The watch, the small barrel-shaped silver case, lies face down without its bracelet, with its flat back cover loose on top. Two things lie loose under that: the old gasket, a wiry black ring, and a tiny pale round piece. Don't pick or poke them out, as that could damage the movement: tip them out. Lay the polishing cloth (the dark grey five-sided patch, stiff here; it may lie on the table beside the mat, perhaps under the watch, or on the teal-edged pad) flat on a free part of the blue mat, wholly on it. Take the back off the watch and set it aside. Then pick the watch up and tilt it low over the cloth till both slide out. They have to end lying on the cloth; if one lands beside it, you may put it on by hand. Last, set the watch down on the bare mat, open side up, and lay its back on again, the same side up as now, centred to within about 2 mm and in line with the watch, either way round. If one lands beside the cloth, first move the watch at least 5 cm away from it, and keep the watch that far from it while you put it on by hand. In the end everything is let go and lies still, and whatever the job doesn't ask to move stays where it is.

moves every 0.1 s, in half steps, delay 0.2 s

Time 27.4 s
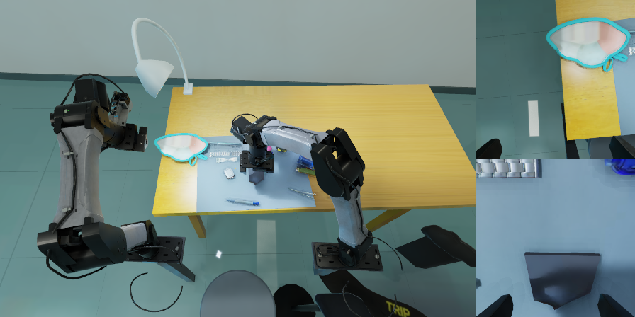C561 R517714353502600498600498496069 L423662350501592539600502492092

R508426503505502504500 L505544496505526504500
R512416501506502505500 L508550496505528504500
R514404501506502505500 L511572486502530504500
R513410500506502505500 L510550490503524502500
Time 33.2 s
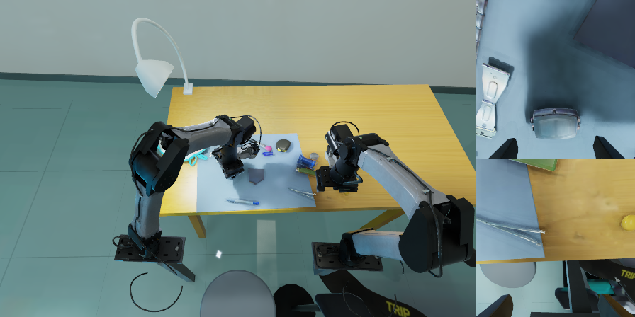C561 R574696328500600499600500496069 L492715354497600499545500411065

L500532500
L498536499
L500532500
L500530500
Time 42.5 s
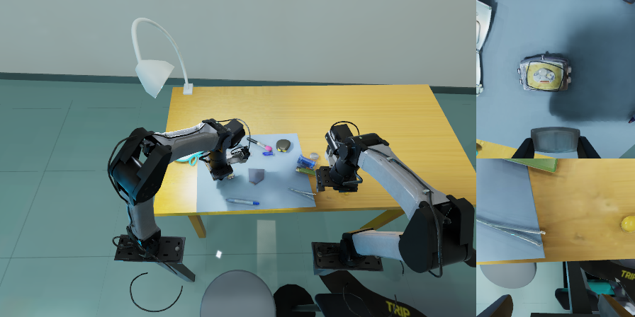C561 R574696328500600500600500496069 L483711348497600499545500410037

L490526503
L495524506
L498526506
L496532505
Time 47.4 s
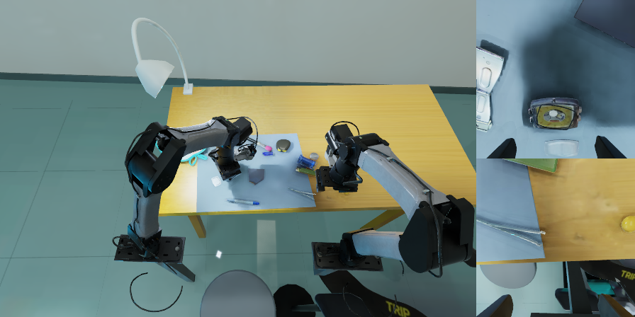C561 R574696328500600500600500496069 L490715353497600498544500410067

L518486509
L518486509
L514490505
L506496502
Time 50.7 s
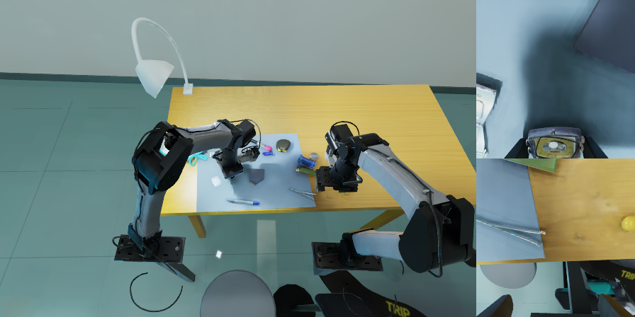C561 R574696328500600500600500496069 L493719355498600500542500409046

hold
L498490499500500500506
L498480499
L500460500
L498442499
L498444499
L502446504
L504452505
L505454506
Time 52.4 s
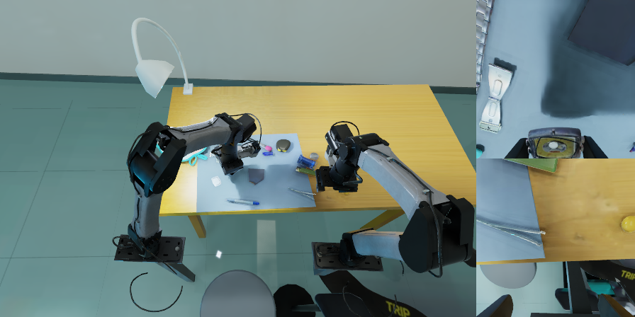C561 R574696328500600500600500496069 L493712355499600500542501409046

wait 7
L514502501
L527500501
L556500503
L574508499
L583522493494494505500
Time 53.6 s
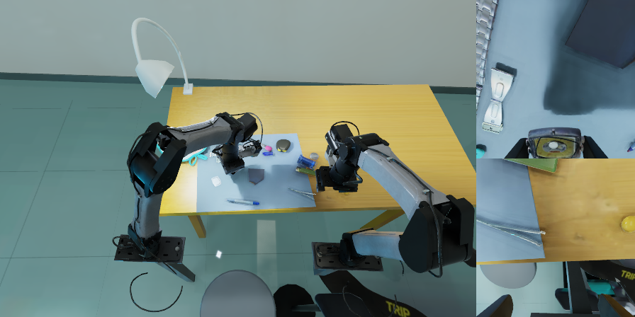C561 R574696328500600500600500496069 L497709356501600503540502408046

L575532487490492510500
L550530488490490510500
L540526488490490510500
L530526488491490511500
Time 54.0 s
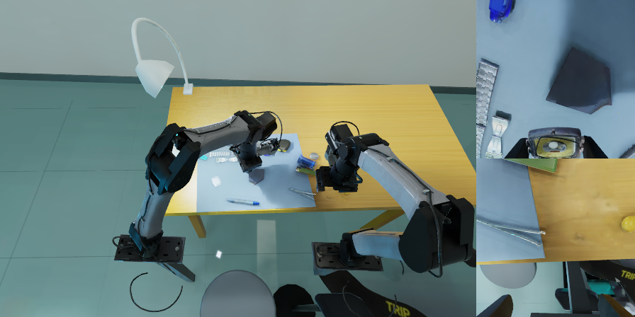C561 R574696328500600500600500496069 L511709356503600504538502408046

L532528492493492510500
L527532488493494510500
L515532487491494511500
L511530489491494508500
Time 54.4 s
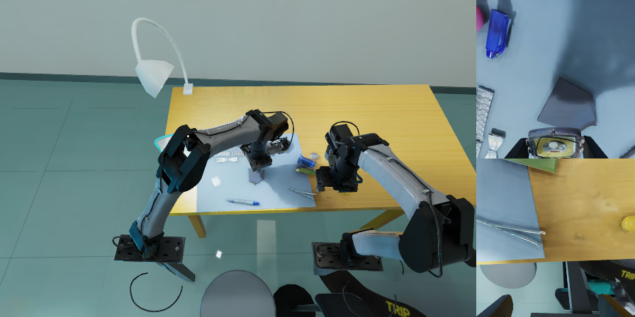C561 R574696328500600500600500496069 L518708356503600503540502408046

L510530490492494507500
L512530491494494505500
L515532491494494505500
L515532491495494504500
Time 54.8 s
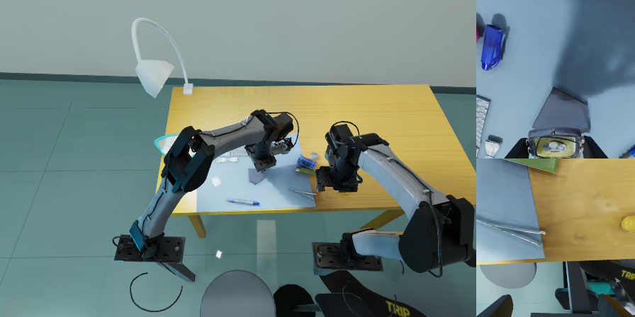C561 R574696328500600500600500496069 L521708356503600503540502408046

L509534492497494498500
L505532491502494491500
L503532492505494484500
L510514497510496475500
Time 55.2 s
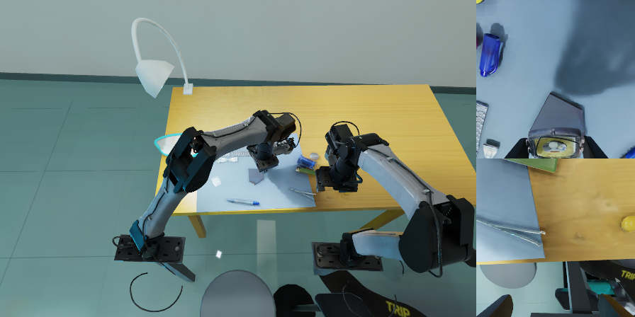C561 R574696328500600500600500496069 L522710355503600503540502408046

L524488508515496464500
L535476514517496458500
L535480514514496463500
L531488512510496467500
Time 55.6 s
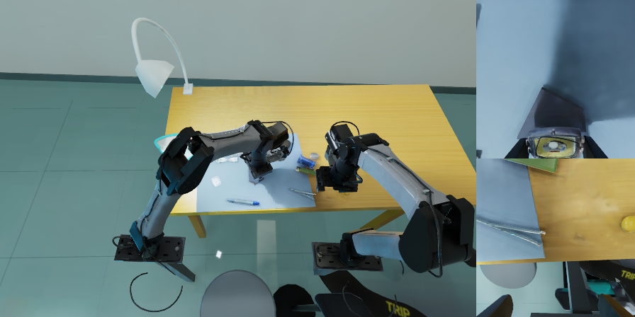C561 R574696328500600500600500496069 L519714353507600505540502409046

L529494512507496475500
L521494509505496481500
L520492510502496484500
L517490508501496486500
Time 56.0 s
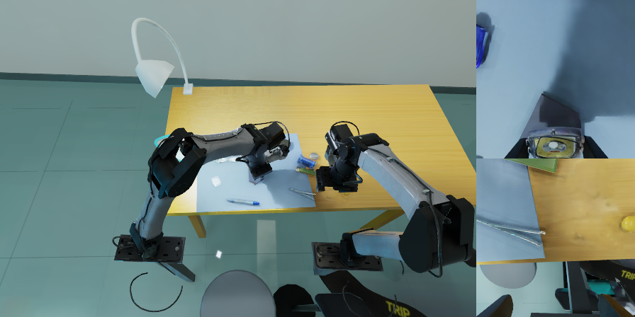C561 R574696328500600500600500496069 L521713353516598510540503409046

L514490505500496487500
L511492506500496490500
L506494505500496493500
L503498502
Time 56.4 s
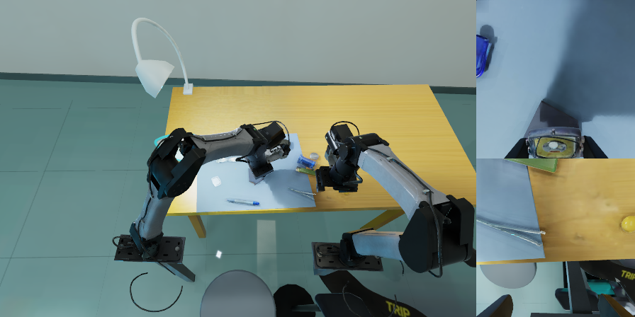C561 R574696328500600500600500496069 L522713354520597511541501409046

hold
hold
hold
L506500505504500495500
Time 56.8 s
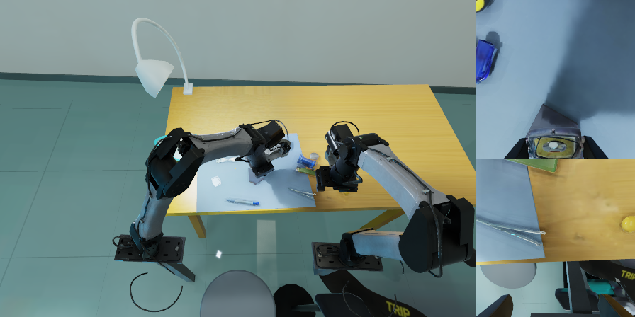C561 R574696328500600500600500496069 L523712354523597511542500409046

L514500508507500488500
L514500508507502488500
L513498510510502480500
L513496513512500474500
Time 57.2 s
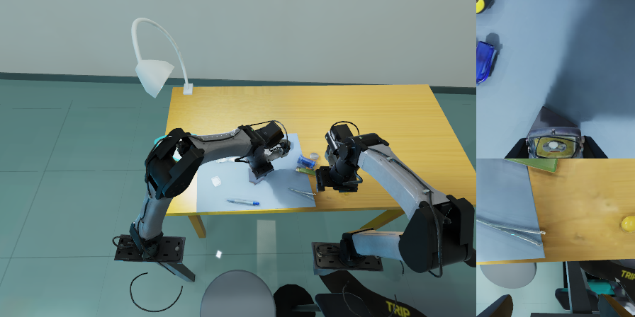C561 R574696328500600500600500496069 L523713354525596512542500409046

L510496510514500468500
L516490515518502463500
L522488514520502460500
L525484517522502459500
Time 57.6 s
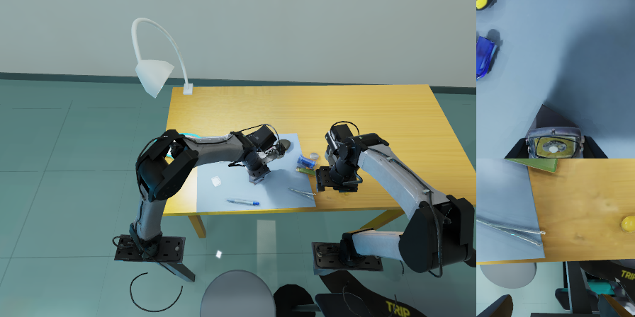C561 R574696328500600500600500496069 L522715354535592516543499410046

L525482517522502461500
L525480517522502461500
L524478518520500465500
L522480517518500466500
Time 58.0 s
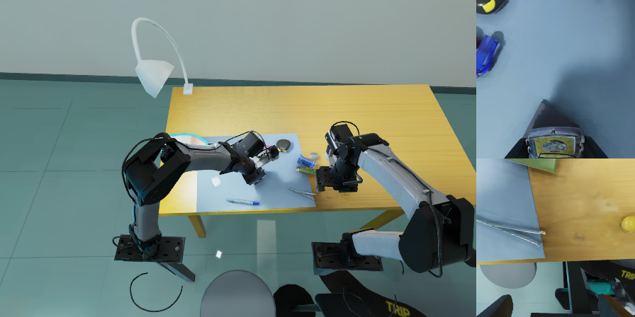C561 R574697328500600500600500496069 L521716353547585522543499410046

L522480517516500472500
L519482515514502475500
L519482512511502483500
L517484511508502486500
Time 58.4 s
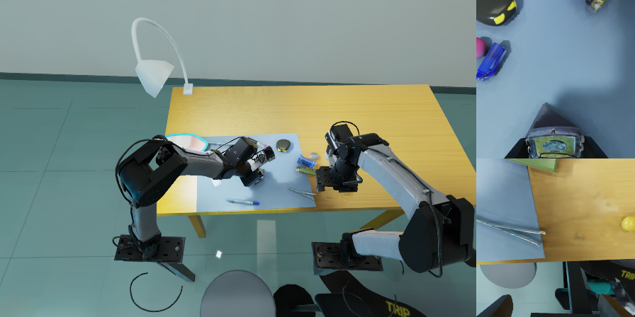C561 R574697328500600500600500496069 L521716354557578527543499410046

L515484509507502490500
L514486508506500492500
L511490509505500494500
L510490507505500494500
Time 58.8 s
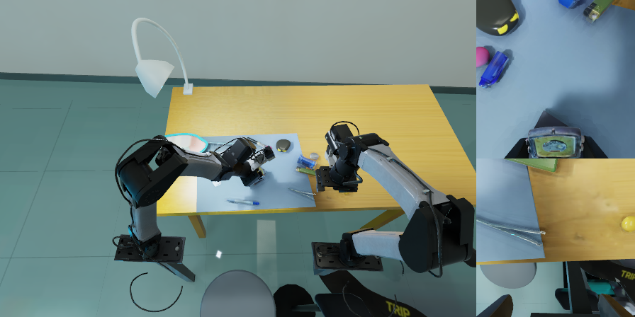C561 R574697328500600500600500496069 L522715354560575528543500410046

L508492506
L505496504
hold
hold
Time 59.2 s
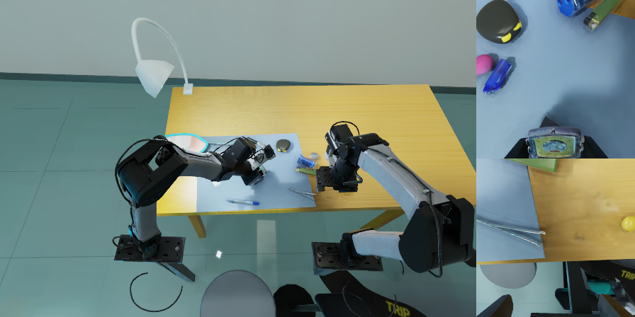C561 R574697328500600500600500496069 L523714355562573529543500410046

hold
hold
L498504499
L498504499
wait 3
L503498500494500511500
L506496502491500521500
L508490503484500533500
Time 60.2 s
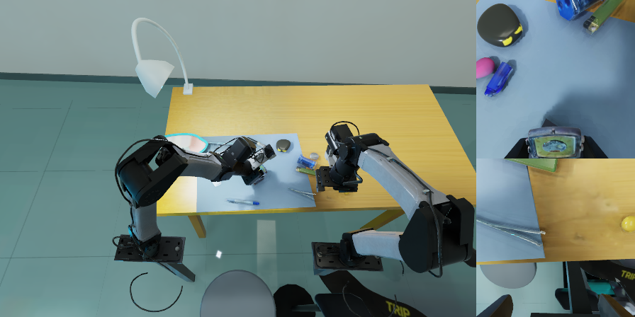C561 R574697328500600500600500496069 L523713355563572530543500410046

L508488503481500544500
L475510493477500556500
L439544478472500566500
L399566468468500571500
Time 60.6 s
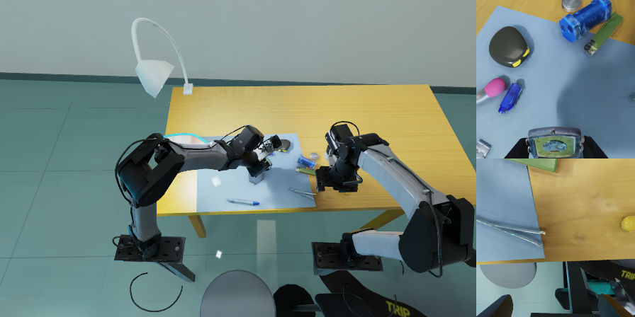C561 R574697328500600500600500496069 L528704359559576527543499410046

L377566466468502571500
L390552473475502562500
L386540481479502557500
L388532482479504554500
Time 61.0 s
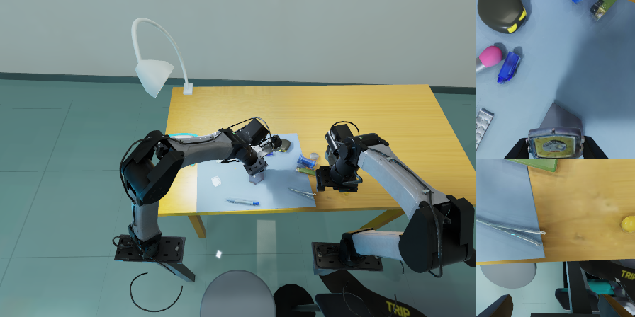C561 R574697328500600500600500496069 L519707356540590517543498410046

L393528481481506551500
L402532483482506549500
L413536481482506547500
L423538481481506544500
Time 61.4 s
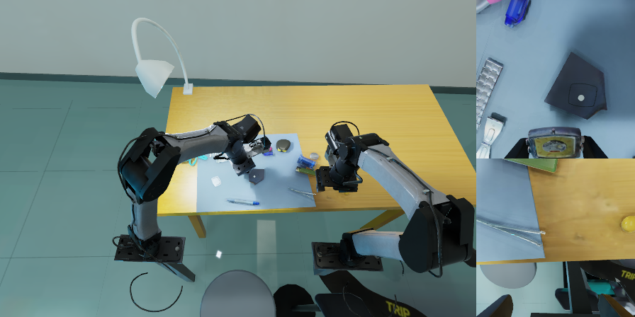C561 R574697328500600500600500496069 L507709355524596510544498410046

L429540484483506542500
L441534485485506536500
L453532486487506533500
L463530489488506529500
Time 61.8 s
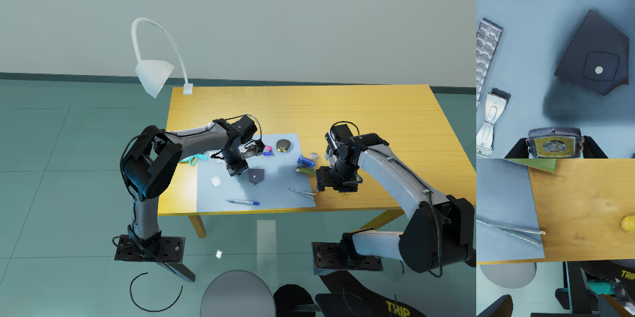C561 R574697328500600500600500496069 L500712355513599506544499410046

L467534490489506527500
L469536488489506527500
L469530488490504525500
L471528488492504524500
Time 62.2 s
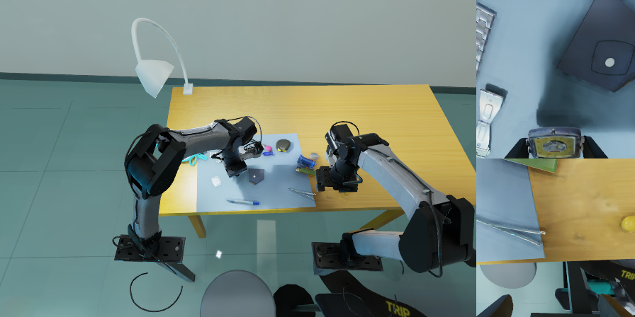C561 R574697328500600500600500496069 L498715354509600504544499410046

L473526489491504521500
L473526489493504520500
L474524488493504520500
L474522488493504520500
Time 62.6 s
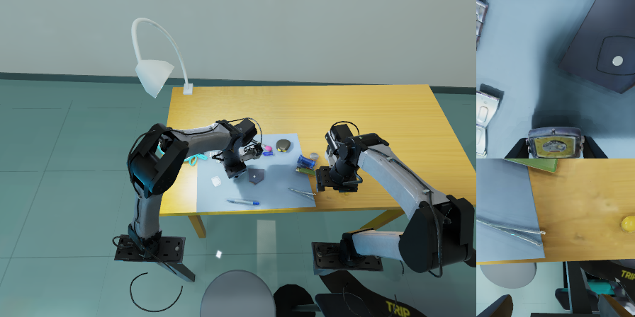C561 R574697328500600500600500496069 L497716354507600503544499410046

L474522488493504520500
L474522488493504520500
L473522489493504520500
L476518489494504518500
L483508489495504514500
L487502490495504509500
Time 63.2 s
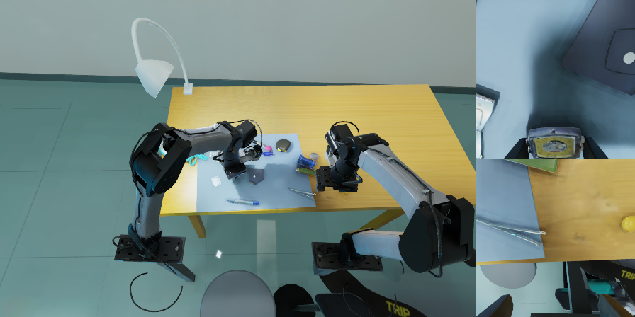C561 R574697328500600500600500496069 L496719354504600502544500410046

L490502493495502506500
L492502494
L498500496
hold
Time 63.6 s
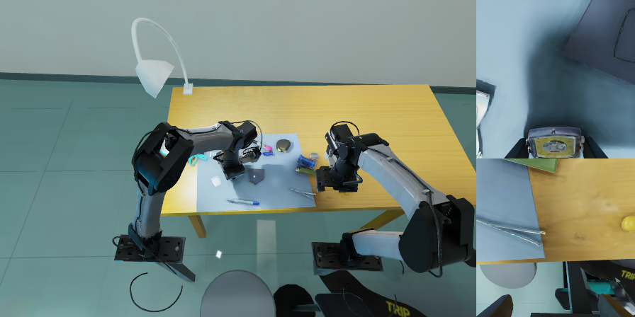C561 R574697328500600500600500496069 L494719354499600500542501409046

hold
hold
hold
L502500501501500498514
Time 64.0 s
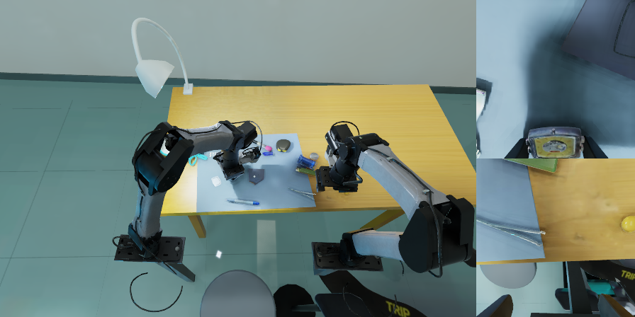C561 R574697328500600500600500496069 L494719353498600499542500409046

L502500501501500498513
L503500500501500498508
hold
hold
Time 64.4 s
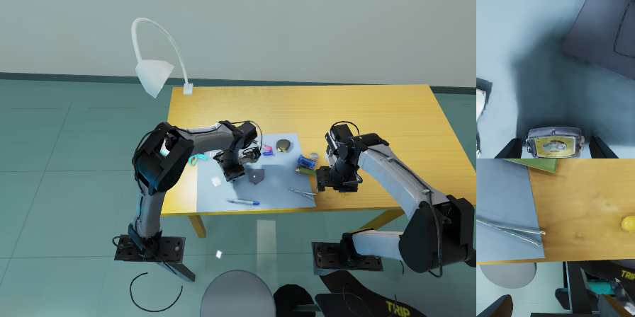C561 R574697328500600500600500496069 L494719353498600499542500409058

hold
L500476500
L500452500
L502434501
L503416502
L502426501
L498436496
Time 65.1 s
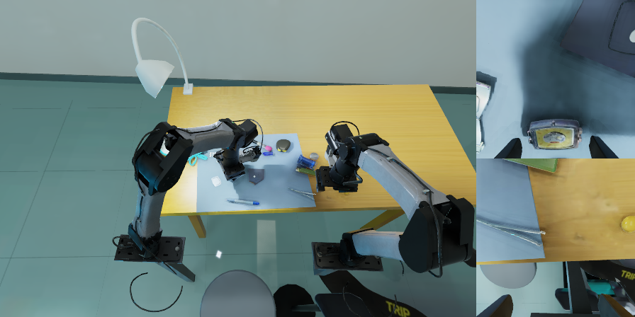C561 R574697328500600500600500496069 L494716353497600498542500409058

L480458487
L465474483502498497500
L453486476504496495500
L451494478504496495500
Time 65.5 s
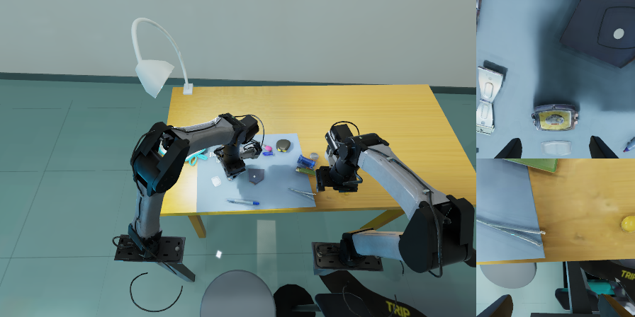C561 R574697328500600500600500496069 L493712353497600498542499409058

L460496490506496492500
L474494500510498490500
L482492504510498490500
L492488507510500490500
